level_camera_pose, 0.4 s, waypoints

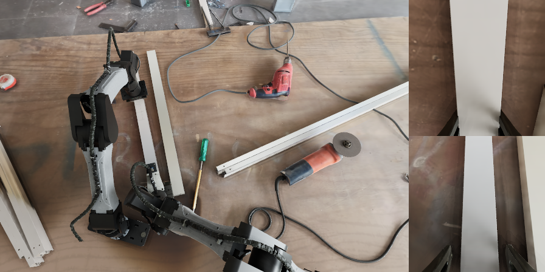R -175 787 165, -29 77 57, 95 15 28, 62. L -288 797 549, -7 97 22, 96 1 28, 41. Camera 814, 0 91 42, 100 0 0
R456697291471577557595515528062 L428699387493597522596501528041

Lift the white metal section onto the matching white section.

R457698291472577558595514527062 L428699388493597522596501527000
